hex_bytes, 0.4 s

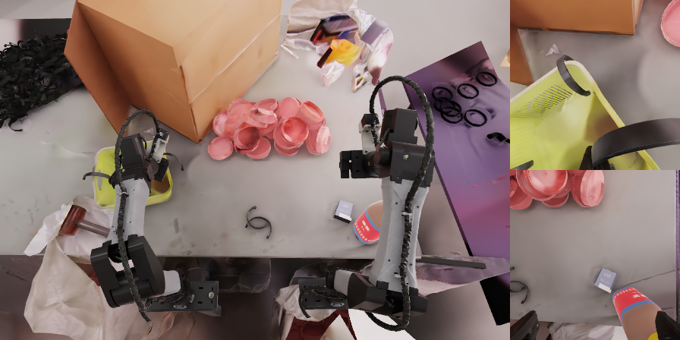R 252 655 374, -3 88 48, 100 1 4, 93. L -334 799 479, -9 75 65, 90 35 -27, 4. Camera 974, -2 88 48, 100 2 0

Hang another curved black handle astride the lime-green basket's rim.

8008008008008008000005BE80D96C7FC786767FFF
